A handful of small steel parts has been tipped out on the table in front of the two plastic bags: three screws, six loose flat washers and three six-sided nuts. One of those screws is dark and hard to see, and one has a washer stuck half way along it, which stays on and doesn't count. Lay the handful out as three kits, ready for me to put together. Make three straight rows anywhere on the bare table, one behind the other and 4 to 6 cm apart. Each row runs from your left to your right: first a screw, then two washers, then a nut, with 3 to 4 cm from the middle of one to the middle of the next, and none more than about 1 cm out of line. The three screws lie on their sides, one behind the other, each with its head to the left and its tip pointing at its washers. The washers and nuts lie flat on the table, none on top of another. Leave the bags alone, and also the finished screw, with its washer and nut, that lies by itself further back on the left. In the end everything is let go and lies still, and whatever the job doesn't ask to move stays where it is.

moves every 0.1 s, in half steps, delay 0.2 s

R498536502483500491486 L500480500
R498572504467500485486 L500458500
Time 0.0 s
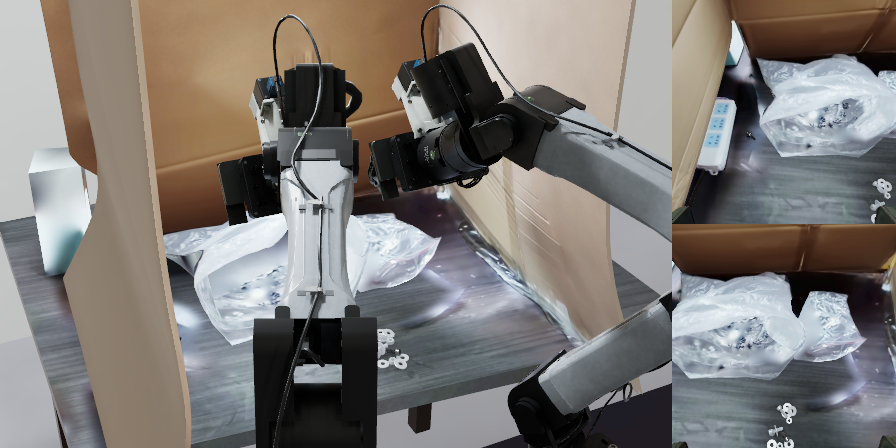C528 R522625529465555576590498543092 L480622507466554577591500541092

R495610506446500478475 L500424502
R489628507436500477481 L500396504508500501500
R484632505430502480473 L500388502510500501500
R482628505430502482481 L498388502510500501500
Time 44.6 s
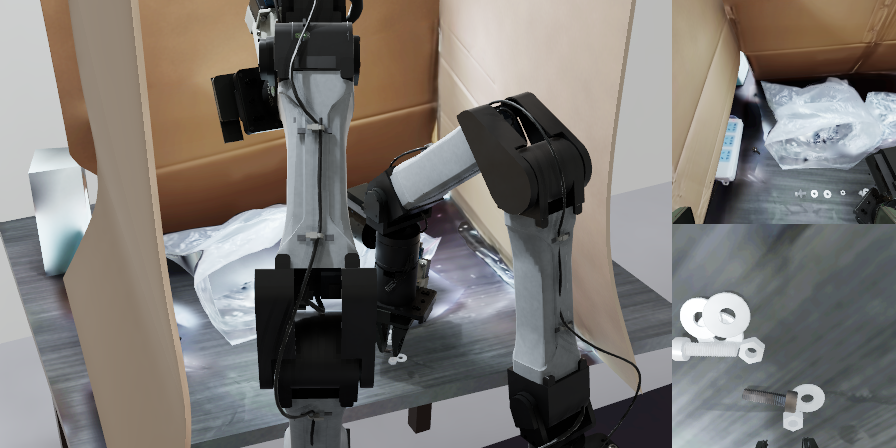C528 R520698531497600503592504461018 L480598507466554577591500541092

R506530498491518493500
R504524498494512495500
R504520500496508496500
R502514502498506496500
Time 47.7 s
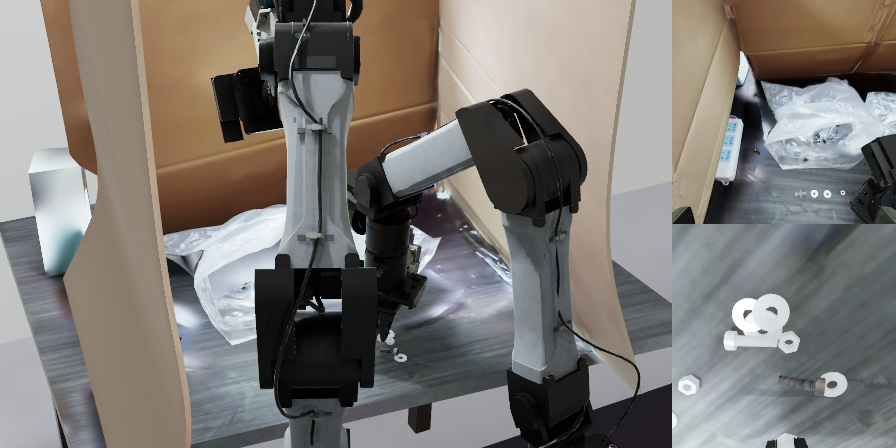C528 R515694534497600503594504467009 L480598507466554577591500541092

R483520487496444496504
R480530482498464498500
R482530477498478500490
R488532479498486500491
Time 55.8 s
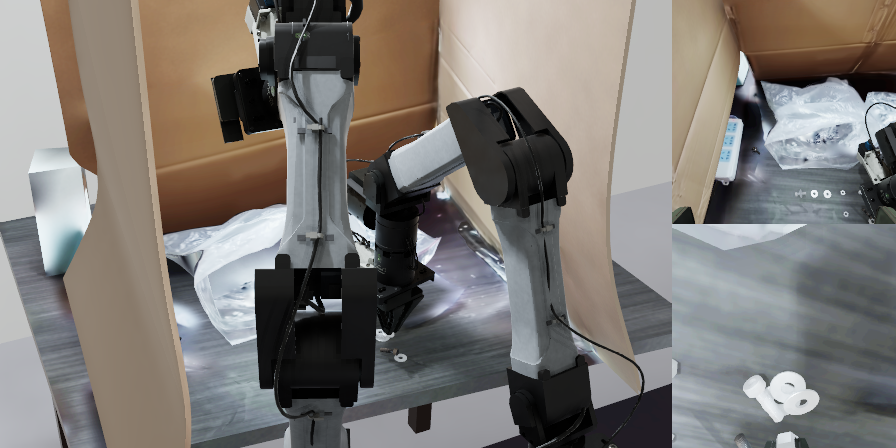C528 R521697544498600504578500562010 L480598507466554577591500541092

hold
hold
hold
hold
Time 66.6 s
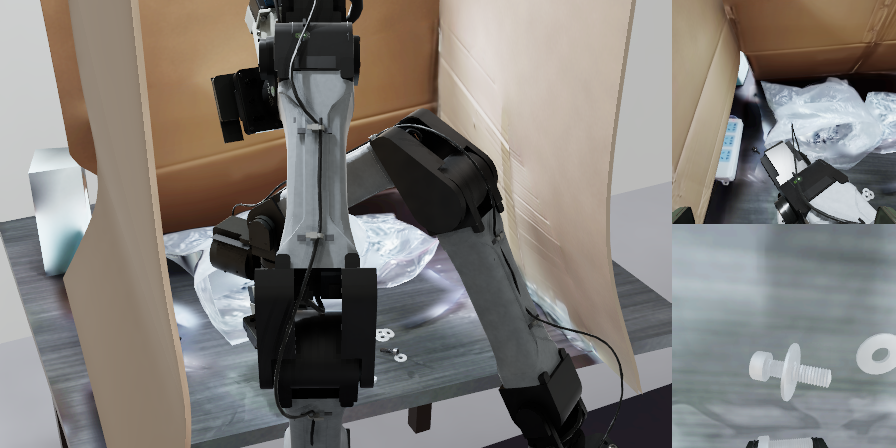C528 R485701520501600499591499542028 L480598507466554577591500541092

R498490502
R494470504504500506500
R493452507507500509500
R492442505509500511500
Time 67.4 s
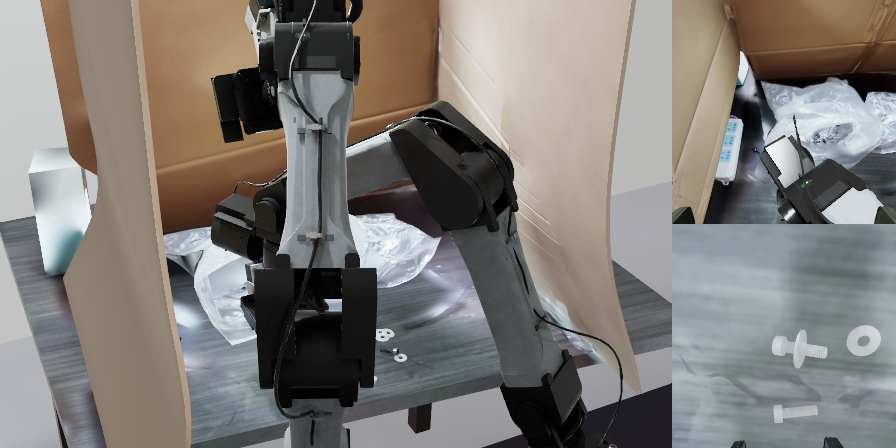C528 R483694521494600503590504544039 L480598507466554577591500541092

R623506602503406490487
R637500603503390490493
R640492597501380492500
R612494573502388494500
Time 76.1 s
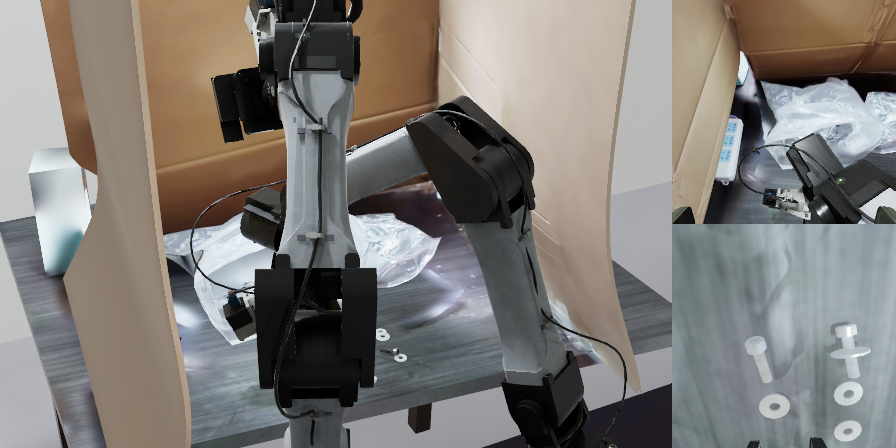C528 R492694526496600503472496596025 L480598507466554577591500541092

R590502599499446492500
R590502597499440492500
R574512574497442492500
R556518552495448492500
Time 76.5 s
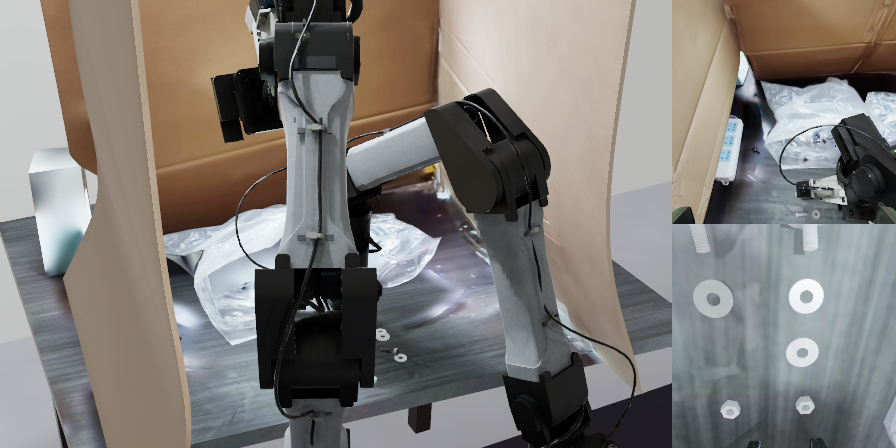C528 R506693540497600503457496590025 L480598507466554577591500541092

R539528531496462494500
R530536526498476494500
R524538518496486494500
R519542511494492495500
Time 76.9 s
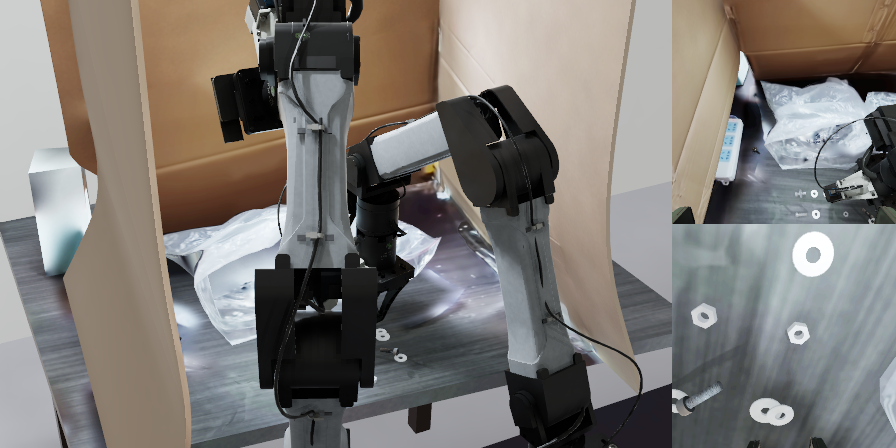C528 R514694548498600503439497580025 L480598507466554577591500541092

R516538503494496495500
R516532501494498495500
R516528499494498495500
R514526501494498495500
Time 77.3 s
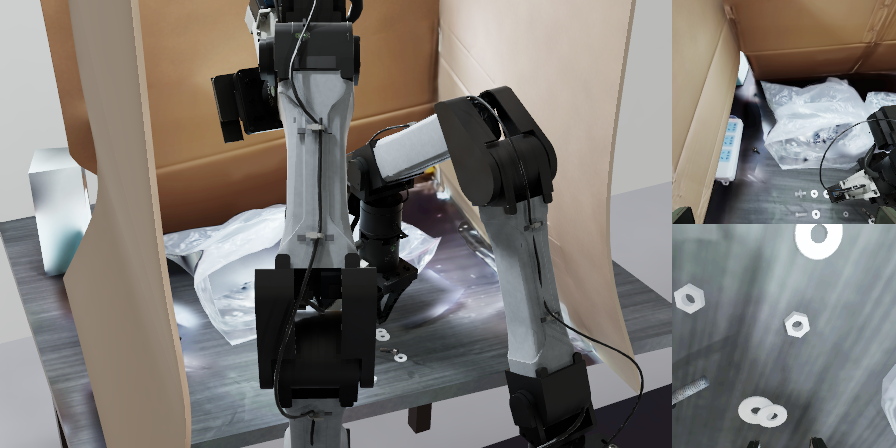C528 R515696549498600503436496577025 L480598507466554577591500541092

R514526501494500495500
R514526501494500495500
R512520501
R508510501
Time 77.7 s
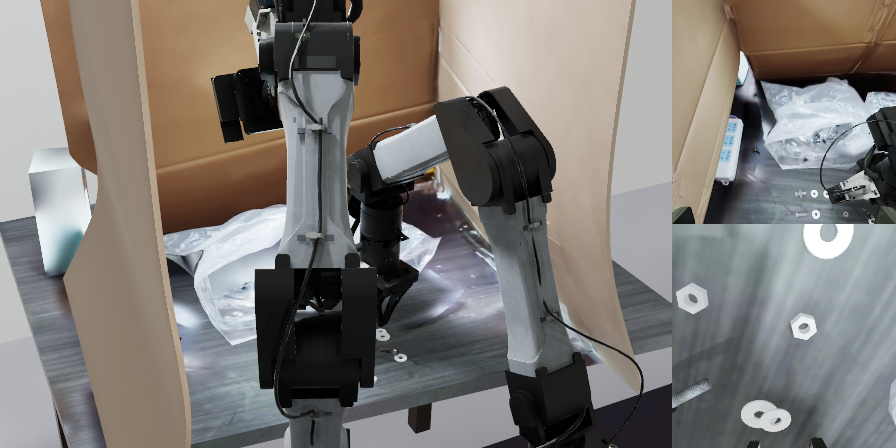C528 R516697549499600502436498577025 L480598507466554577591500541092

R504504502
hold
hold
hold
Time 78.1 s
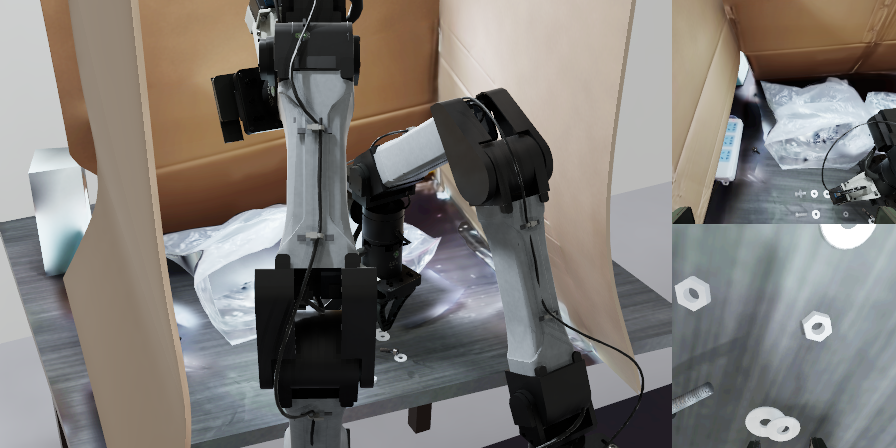C528 R517699549500600500436500577025 L480598507466554577591500541092

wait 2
R500506502
R502514502498500498500
R504516500
R504514500
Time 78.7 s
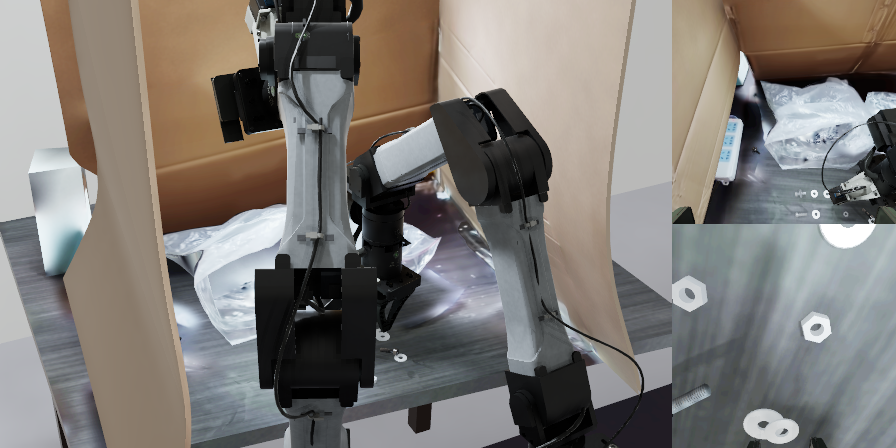C528 R517700549500600500436500576025 L480598507466554577591500541092

R500506500
hold
hold
R502502498
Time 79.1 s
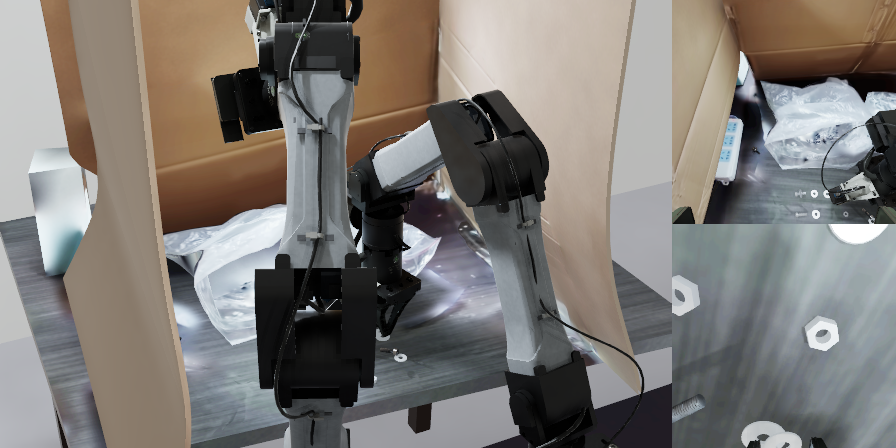C528 R517702550501600499436501577025 L480598507466554577591500541092

R502502498
R502504498
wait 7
R502502498498500498485
R502502498498500498485
R500502498500500498492
R500502498500500500494
R500502498500500498494
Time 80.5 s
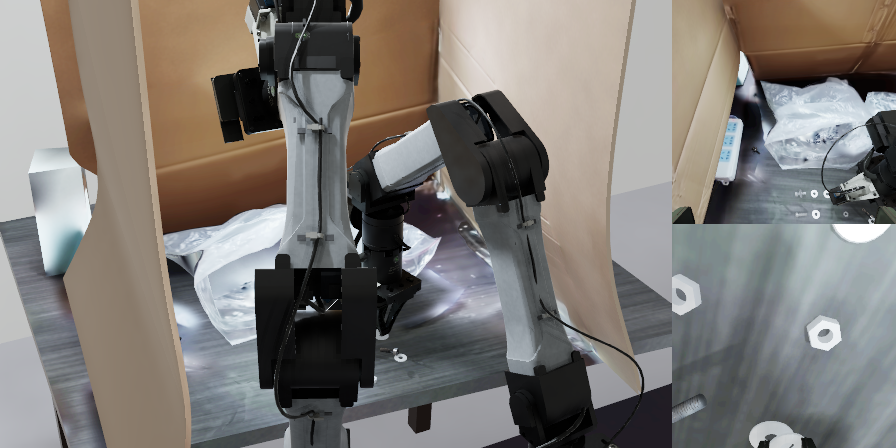C528 R517702549501600499436501576016 L480598507466554577591500541092

R500502498500500498494
R500502498500500500504
hold
R498484502502500502500
R496468504506500504500
R495456506508500505500
R495444508513500507500
R472444482511516507500
R452446456506534505500
R429456417502556504500
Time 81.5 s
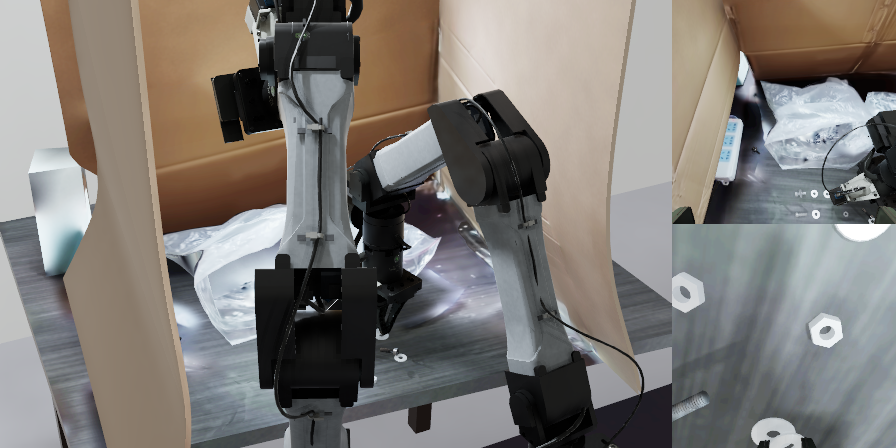C528 R517701549501600500436501576016 L480598507466554577591500541092

R417462394498572504500
R429468411500574504500
R443470440502574504500
R459484467504554506500
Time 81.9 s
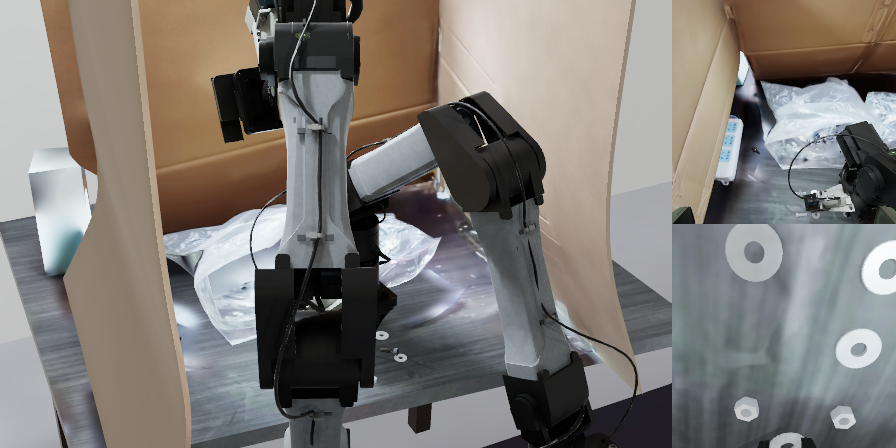C528 R509699537503600499449503586016 L480598507466554577591500541092

R468496477504536506500
R477502484502520506500
R479502494502512506500
R484500497502508506500
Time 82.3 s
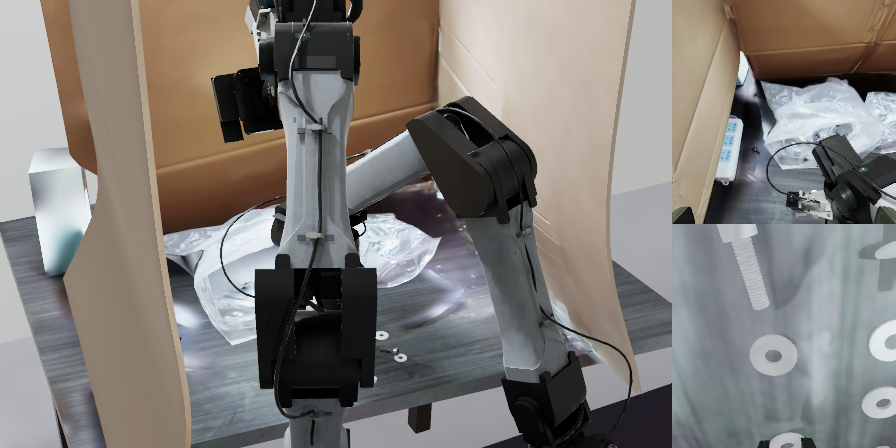C528 R504700529505600497473504596016 L480598507466554577591500541092

R486500497502504506500
R486496497502504506500
R486496497502502506500
R486496497
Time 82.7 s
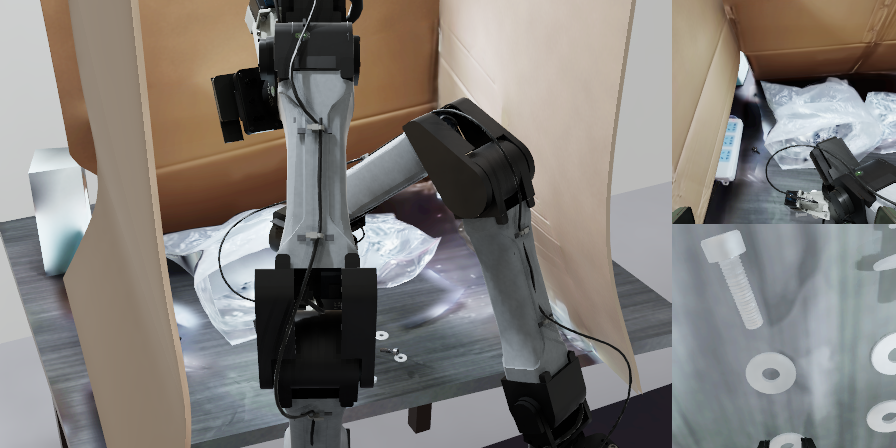C528 R503702528504600498478503597016 L480598507466554577591500541092

R486496497
R486494497
R486494497
R486494497
R486496497
R486494497
R486494497
R486494497
R486494497
R486494497
R484478499505502508500
R480462502507502511500
R482472501507502511500
R482480501505500510500
R484486499502500506500
R486490497500500504500
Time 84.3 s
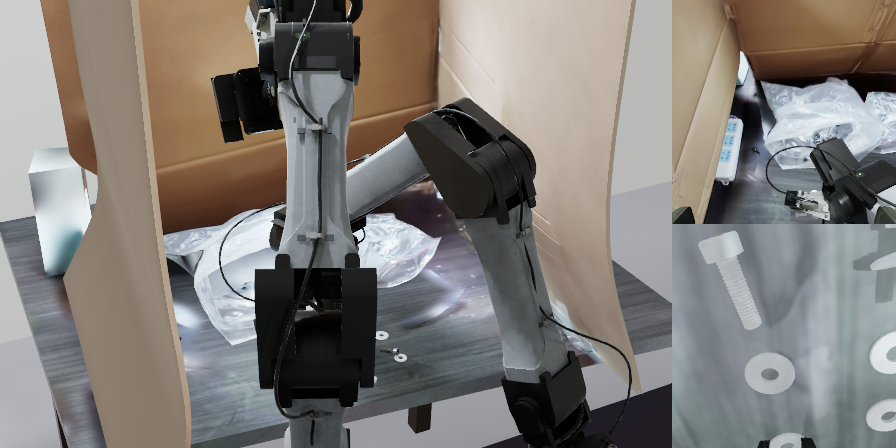C528 R503702528503600499478502598016 L480598507466554577591500541092

R486490497
R486488497
R486488497
R486490497
R486490497
R486488497
R486490497
R486490499
R488490501
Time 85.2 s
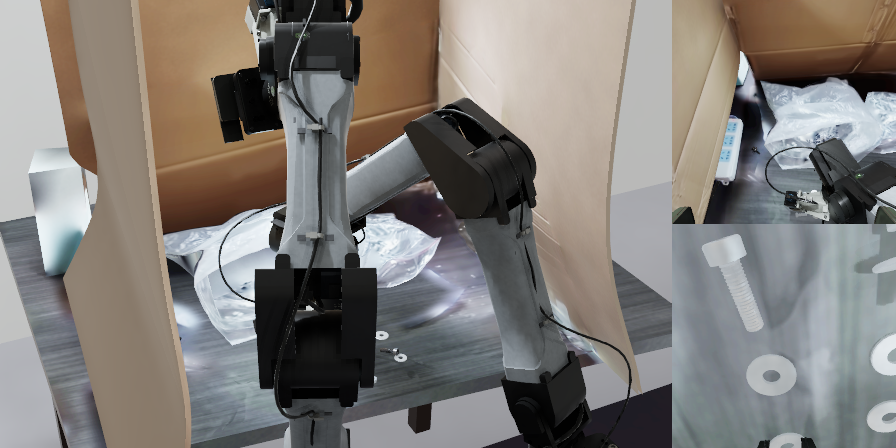C528 R503702528503600499478502598016 L480598507466554577591500541092

R490490503
R490490505
R492490505
R494492504
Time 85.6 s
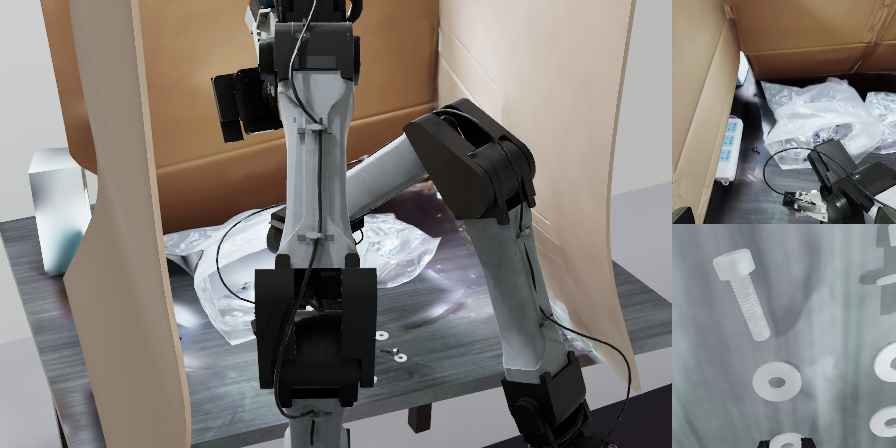C528 R502702527503600499478502598016 L480598507466554577591500541092

R496494504
R498494504
R500496502
hold
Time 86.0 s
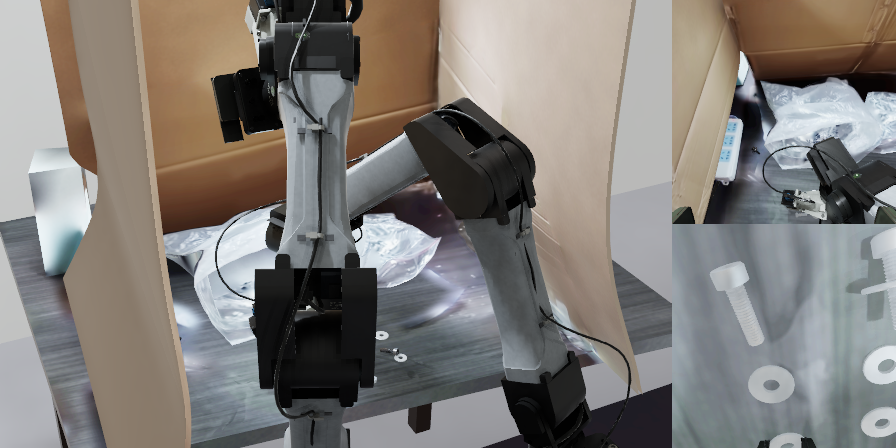C528 R501701528502600499478501598016 L480598507466554577591500541092

hold
hold
hold
hold
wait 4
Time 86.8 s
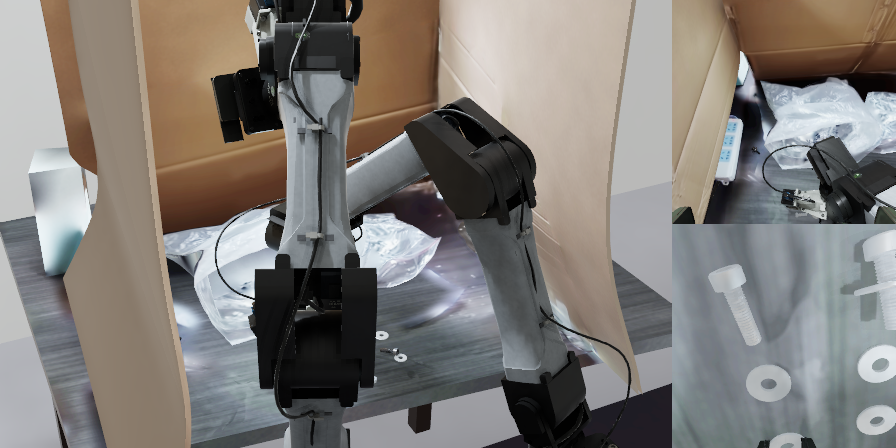C528 R501701528501600500478501598016 L480598507466554577591500541092

hold
hold
R502500500500500498514
R502498500500500500508
R498494502
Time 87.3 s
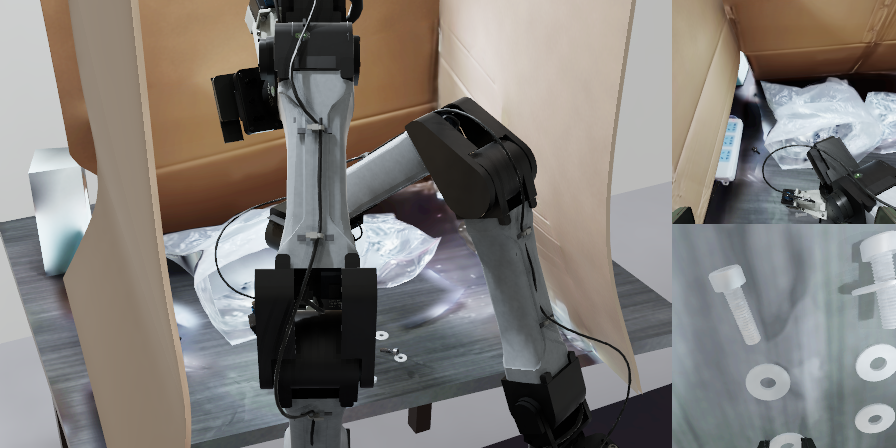C528 R501701528501600500478501598018 L480598507466554577591500541092

R498490502502500502500
R496470504504500506500
R494450504509500509500
R515460531507502507500
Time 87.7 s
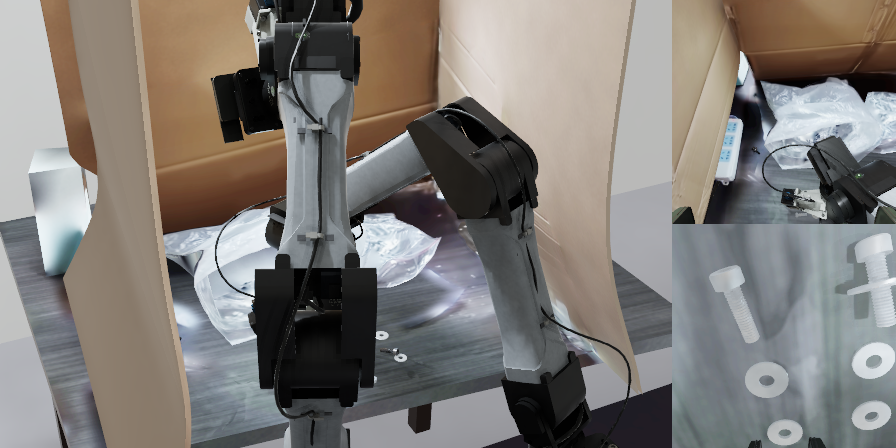C528 R500700528500600500478500598024 L480598507466554577591500541092

R535482555502504502500
R565502583498504494500
R576506600498502494500
R567514581496498494500
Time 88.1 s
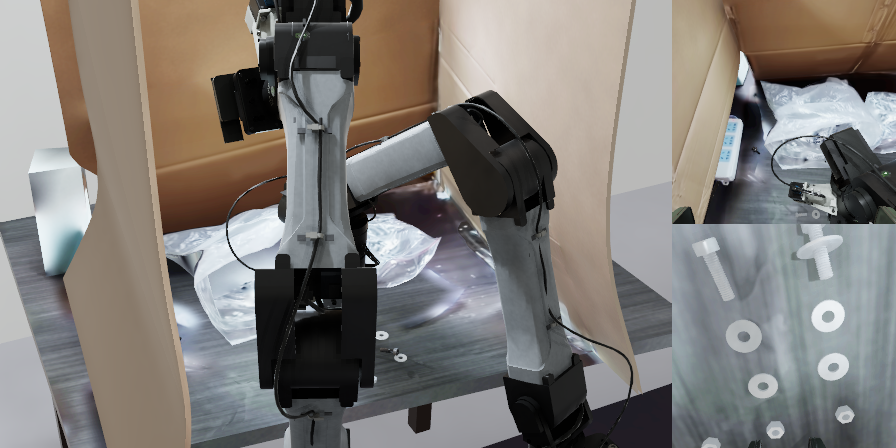C528 R504693533497600504482496598024 L480598507466554577591500541092

R553522554494496495500
R532530529496492494500
R524538522496492496500
R517540515496494496500
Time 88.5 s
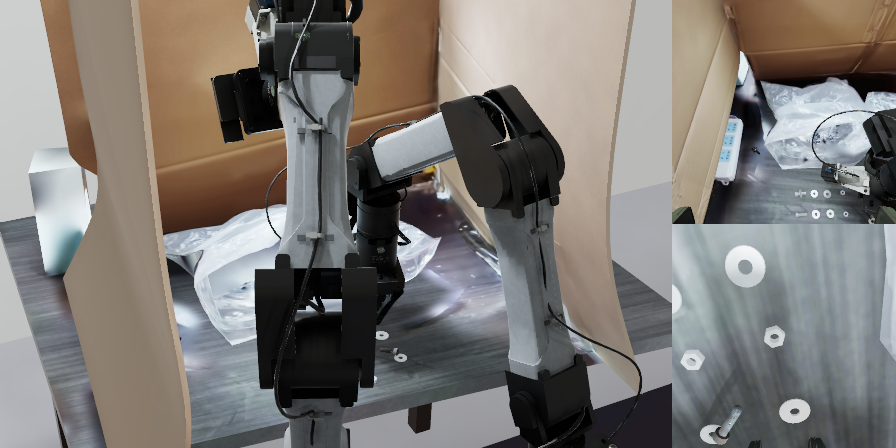C528 R514693545498600503486496599024 L480598507466554577591500541092

R513542509496496496500
R510538501494496496500
R510534495494496495500
R510530495494498495500
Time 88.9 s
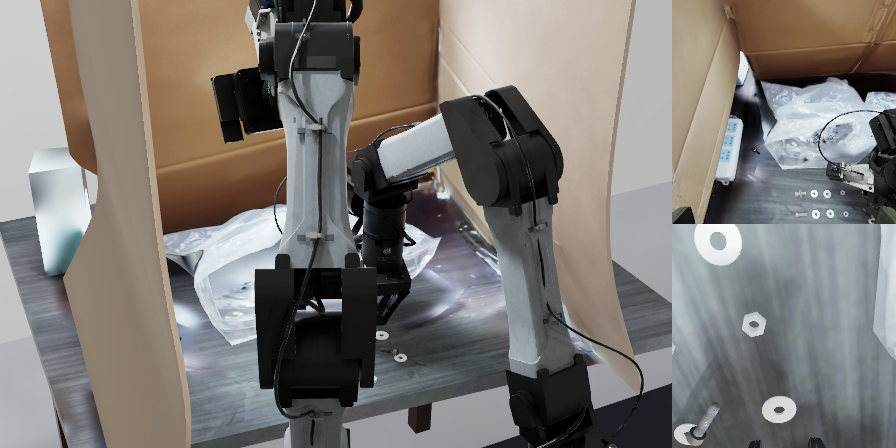C528 R516695548498600504484496599024 L480598507466554577591500541092

R510530495494498495500
R510530495494498495500
R510530495494498495500
R508524497496498496500
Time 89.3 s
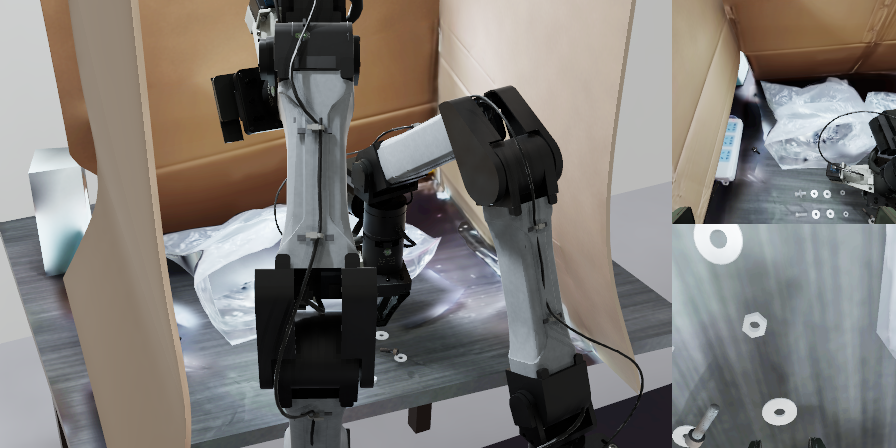C528 R516696548498600503483496599024 L480598507466554577591500541092

R506512500
R504504502
hold
hold
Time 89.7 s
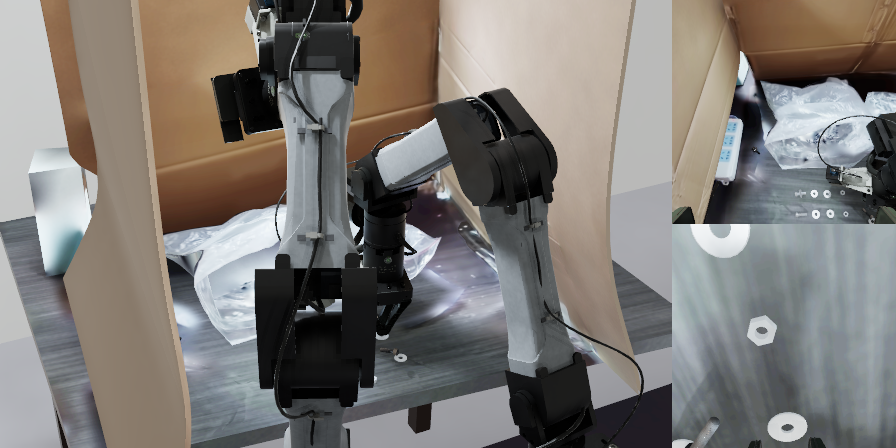C528 R517699547500600501482499598024 L480598507466554577591500541092

hold
R500510502
R500518502498500498500
R502520500
R502516500496500496500
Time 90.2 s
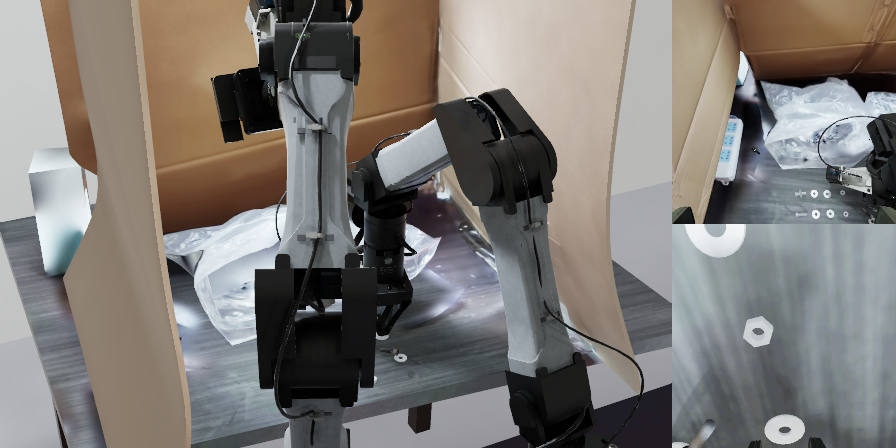C528 R517700547500600501482499598024 L480598507466554577591500541092

R502506502
hold
hold
hold
